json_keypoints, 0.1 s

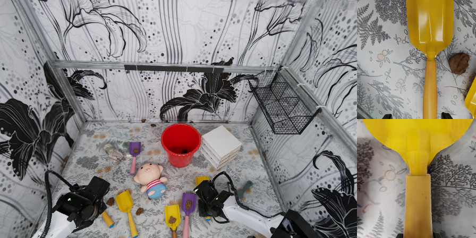R 188 -177 24, 22 3 -97, 0 -100 -3, 24. L 159 301 121, 24 24 -94, 70 -72 -1, 41. Camera -59 -12 893, 68 -4 -73, -3 -100 3
{"right": {"points": [160.9, -180.7, 140.5, 187.9, -155.1, 24.3, 187.8, -199.0, 22.9]}, "left": {"points": [130.7, 271.9, 234.2, 180.3, 279.1, 121.0, 138.1, 322.5, 121.5]}}

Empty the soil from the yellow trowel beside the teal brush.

{"right": {"points": [160.1, -184.6, 135.6, 190.4, -175.6, 19.4, 190.0, -195.6, 19.5]}, "left": {"points": [130.7, 271.6, 234.1, 180.5, 278.6, 120.9, 137.9, 322.6, 121.4]}}
